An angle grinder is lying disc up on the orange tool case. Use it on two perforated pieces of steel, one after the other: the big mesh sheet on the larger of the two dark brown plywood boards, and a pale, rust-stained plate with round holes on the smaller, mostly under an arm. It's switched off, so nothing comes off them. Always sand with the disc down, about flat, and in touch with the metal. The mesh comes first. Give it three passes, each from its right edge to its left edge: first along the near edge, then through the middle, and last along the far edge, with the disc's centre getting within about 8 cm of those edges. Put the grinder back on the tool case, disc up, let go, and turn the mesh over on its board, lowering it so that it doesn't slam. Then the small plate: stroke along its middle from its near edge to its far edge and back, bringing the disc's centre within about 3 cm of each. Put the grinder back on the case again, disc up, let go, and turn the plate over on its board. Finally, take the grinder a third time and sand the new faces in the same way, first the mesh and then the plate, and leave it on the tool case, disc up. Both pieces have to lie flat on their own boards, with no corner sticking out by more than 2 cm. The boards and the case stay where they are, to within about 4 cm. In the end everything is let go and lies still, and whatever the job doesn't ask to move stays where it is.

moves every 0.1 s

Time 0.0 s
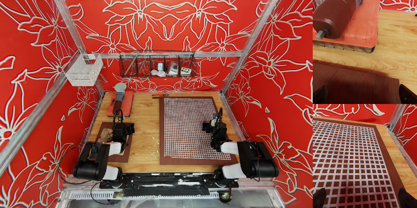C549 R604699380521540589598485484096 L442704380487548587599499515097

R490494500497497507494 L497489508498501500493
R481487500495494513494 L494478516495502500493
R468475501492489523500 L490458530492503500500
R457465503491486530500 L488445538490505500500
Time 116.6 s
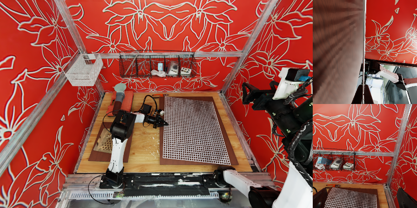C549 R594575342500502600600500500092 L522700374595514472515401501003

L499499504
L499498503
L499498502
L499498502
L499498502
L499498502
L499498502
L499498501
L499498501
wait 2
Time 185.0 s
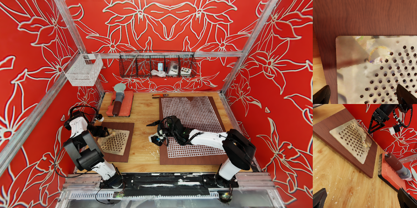C549 R489679348409537516484430570095 L409698356520596522598483486089

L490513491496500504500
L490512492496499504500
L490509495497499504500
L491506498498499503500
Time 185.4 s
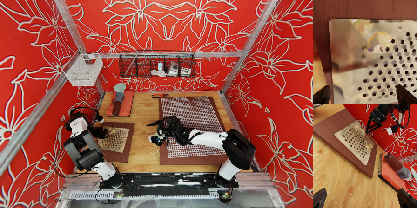C549 R489679348409537516484430570095 L408700354518596519598485485089

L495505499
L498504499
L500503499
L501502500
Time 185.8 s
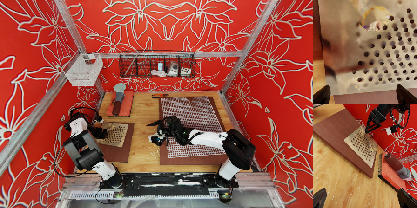C549 R489679348409537516484430570095 L406701354516597519598487486089

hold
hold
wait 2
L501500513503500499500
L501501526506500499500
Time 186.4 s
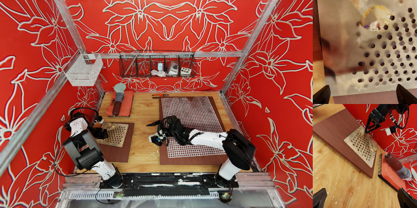C549 R489679348409537516484430570095 L406702355516597518598486486089

L501501539509499499500
L501498551512499499500
L500495555513499499500
L499494551513498499500
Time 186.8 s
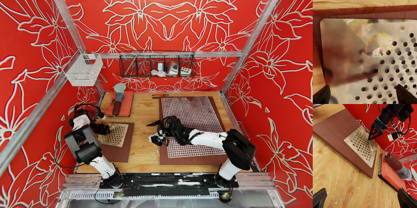C549 R489679348409537516484430570095 L407705366518596524598486484089

L500493542512498498500
L501494536510498498500
L501494532509498498500
L501495530508499499500
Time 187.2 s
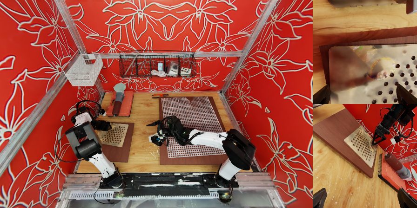C549 R489679348409537516484430570095 L407706374518594530598486484089

L501495526508499499500
L501494522507499499500
L501495520506499499500
L501496519506499499500
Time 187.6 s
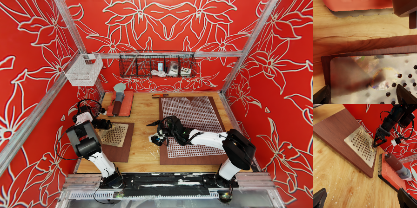C549 R489679348409537516484430570095 L407707378518593532598486484089

L501497519506499499500
L501498519506500499500
L502497516505500499500
L502496513504500499500
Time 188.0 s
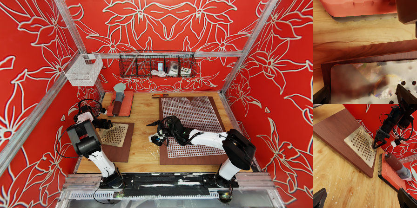C549 R489679348409537516484430570095 L407708380519592534598486484089

L502493512504500499500
L502493511504500499500
L502493511504500499500
L502493511504500499500
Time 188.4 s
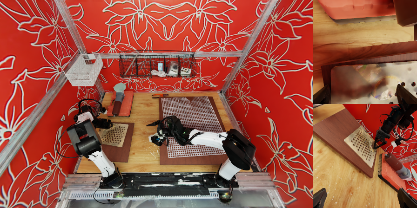C549 R489679348409537516484430570095 L407708381519592535598486484089

L501494509503500499500
L501496506
L500499503
hold
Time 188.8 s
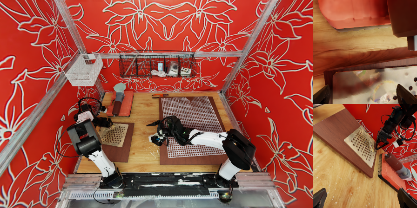C549 R489679348409537516484430570095 L407707383520591537598486484089

hold
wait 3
L498501500
L497502500
L497507500
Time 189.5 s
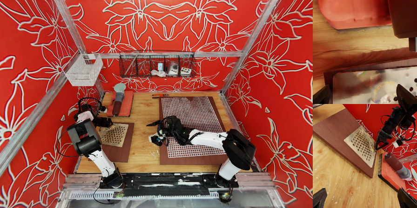C549 R489679348409537516484430570095 L407707383520591537598485484089

L498509499
L498511499
L499513497
L500514495
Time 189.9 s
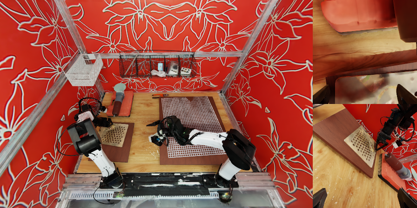C549 R489679348409537516484430570095 L406708384519590538598487483089

L501513494
L501513493
L502514492
L502514491497500499500
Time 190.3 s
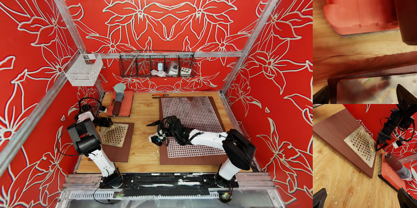C549 R489679348409537516484430570094 L406709385518590540598488483089

L502514490497500499500
L500500500500500500500
L500500500
hold
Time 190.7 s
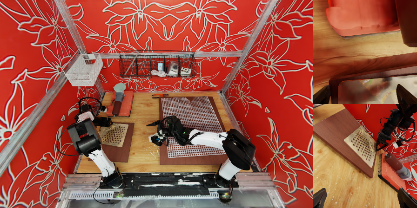C549 R489679348409537516484430570095 L405708386518590541598488483089

hold
L501501498
L501501498
L501501498
L501501498
L501501498
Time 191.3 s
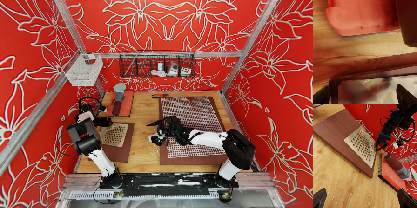C549 R489679348409537516484430570094 L405709386518590540598488483089

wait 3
L501499498
L502498496
L503499494
L505499491
L505499491
L505499491
L505499492
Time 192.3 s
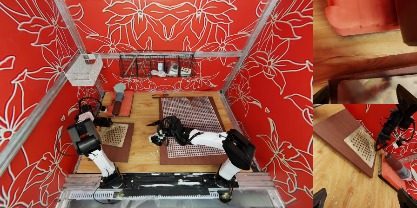C549 R489679348409537516484430570094 L405709385518589541598488483089

L505499491
L504499493
L502499496
L501499498
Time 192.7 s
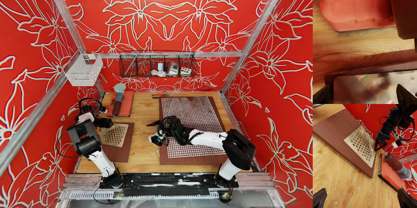C549 R489679348409537516484430570095 L406709384518590541598488483089

hold
hold
hold
hold
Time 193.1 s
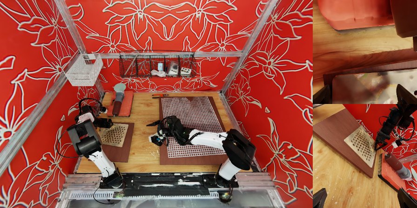C549 R489679348409537516484430570094 L407709383518590540598488483089

hold
L499502498
L500505495
L501507490
L502509487
L509509483
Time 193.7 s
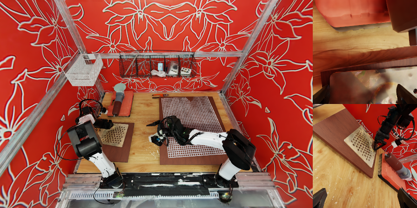C549 R489679348409537516484430570094 L408709382517589543598490482089

L516509478
L522509473497500497500
L525509472496500496500
L528509473495500495500
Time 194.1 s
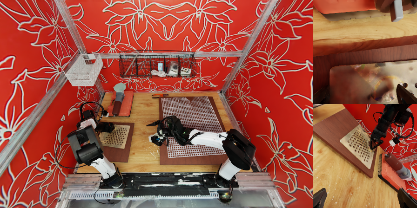C549 R489679348409537516484430570094 L411709376515588545598492482089

L530509474495500494500
L531511473495500494500
L532512472494500493500
L532513472494500493500
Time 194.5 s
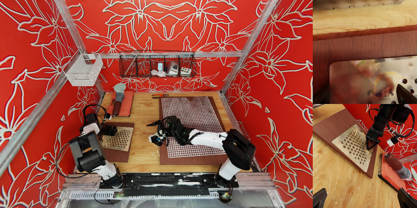C549 R489679348409537516484430570094 L418709370515588546598492482089

L533513471493500493500
L533513470493499492500
L531514471492499492500
L527516474492499492500
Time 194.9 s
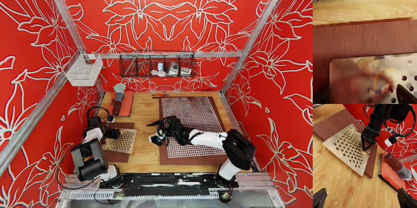C549 R489679348409537516484430570094 L424709365516587547598492482090

L521515479492499492500
L520516479491500492500
L521516478490500492500
L522516476490500492500
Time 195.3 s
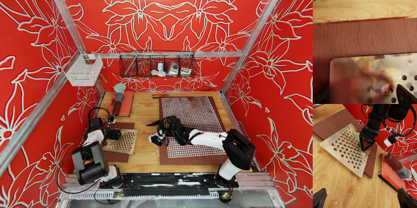C549 R489679348409537516484430570094 L426709364515586549598493482090

L523516475490500492500
L523516475489500492500
L522516475489500492500
L520516477489500492500
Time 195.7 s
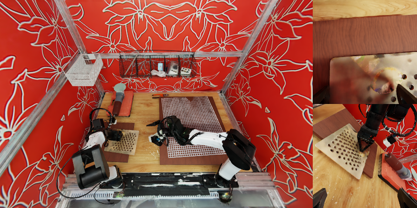C549 R489679348409537516484430570094 L428709362515586549598492482090

L517516478489500492500
L516516479489500492500
L515516480489501492500
L515517480489501492500
L500500500500500500500
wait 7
R496507499507497497482 L501485498
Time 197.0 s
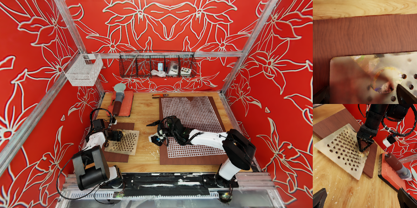C549 R489679348409537516483430569090 L429709362516586549598492483090

R492515498514495495482 L501469497
R487524498521492492491 L503444496504499500500
R482534498526491490500 L503424500511498501500
R480540500529491489500 L507407501523495502500
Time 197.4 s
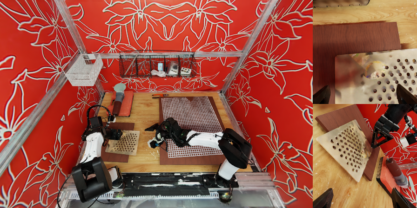C549 R486685346410541514472420554077 L431694358516584552598491483090

R479537502531491489500 L511400500530492502500
R479532504533490491500 L513396498532491501500
R478530505534490491500 L511392501533490501500
R475527507528493495500 L508389503531489500500
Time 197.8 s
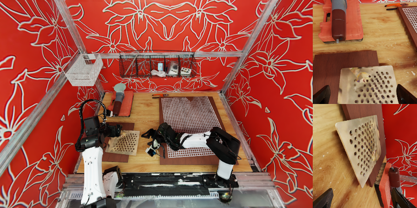C549 R482695345413546516460413530077 L437668356513567573599496486090

R473525509521495498500 L505389503529489500500
R472520510514498501500 L501389502528487501500
R472516512509500504500 L499389500528486501500
R470510511507501508500 L497403500526486502500
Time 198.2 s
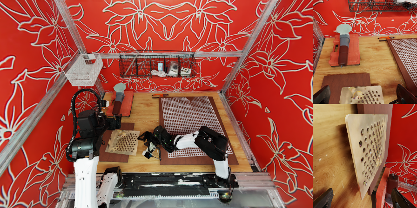C549 R474703347413545518457411513077 L444633354511543589599498489090

R468507510506501511500 L493415500523486501500
R468503509505501513500 L487443502517487501500
R468499509504501514500 L484463505512488501500
R470494509504502515500 L484476507509490501500
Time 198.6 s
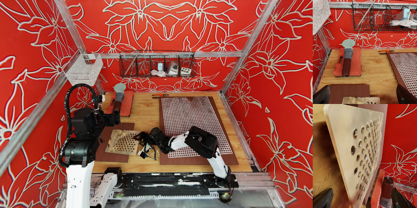C549 R467705349409536519465407509077 L445621353506534594600499494090

R471492508503502515500 L488477507508493502500
R480495505502502511500 L490477506508494502500
R487499503501502507500 L490476506509495502500
R494501502500502504500 L492477505509496502500
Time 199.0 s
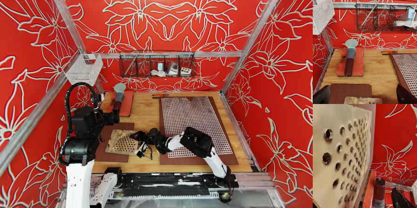C549 R460702350405525521476403506077 L443620354502534594600499498090

R495504502 L495479504509497501500
R496506502 L497483503507498501500
R496507502 L498489502505499501500
R496506501 L499495501
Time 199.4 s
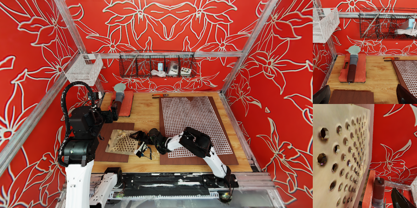C549 R460703351405524521477403506077 L442615354500527596600500500090

R498504500
R499502500
L501503500
L501503500
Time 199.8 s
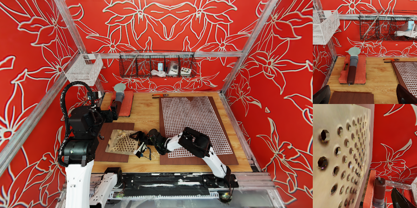C549 R459703351405523522478403507077 L442615355500526597600500500090

L501503500
L501503500
L501503500
L500503500
L500503500
L500503500
L500503500
L500503500
L500503500
hold
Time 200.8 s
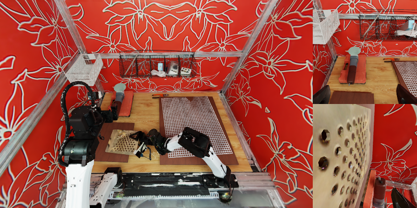C549 R459704351405523522478403507077 L442615355500526596600500500090

hold
hold
hold
R500500501500500499460
R500500501500500500460
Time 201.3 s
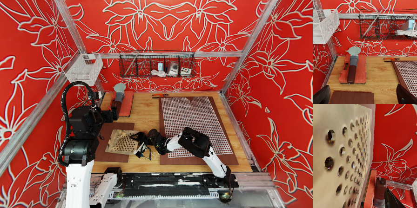C549 R459705351406525522476403508048 L442615355500526596600500500090

R500499501500500500460
R499491501502500502463
R498486502502500504472
R499488501501500503491
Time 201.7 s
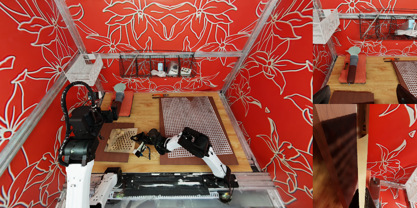C549 R458701351404519522481402503004 L442615355500527596600500500090

R504512499496500495500
R504512499496500495500
R504512498496500495500
R504512498496500495497
R504511498496500495497
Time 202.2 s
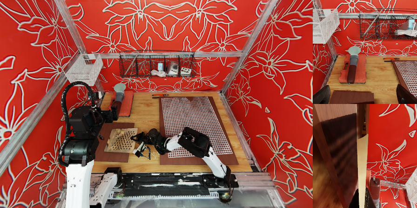C549 R458701351404519522481402503004 L442616355500527596600500500090

R505500498493501500497
R505489498490501505497
R504485497480503507497
R502481497470505508497
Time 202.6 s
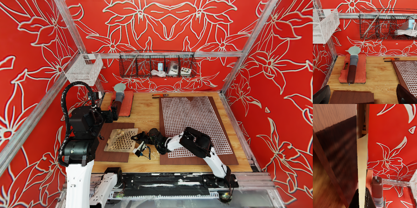C549 R459699351405520522483403514004 L442616355500527596600500500090

R499480498464507510497
R498480498460508512497
R496480498458508513497
R494480498457507513497
